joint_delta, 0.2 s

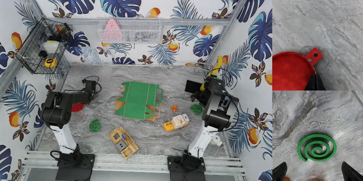R joints -21 115 85 -60 0 29, 348 -437 50, -2 0 -100, -76 -65 1, 92. L joints -6 111 56 -1 -22 -28, 439 318 18, 56 31 -77, 48 -88 0, 4. Camera -116 -43 903, 56 3 -83, 3 -100 -1

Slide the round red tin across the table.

L491507516483496498496
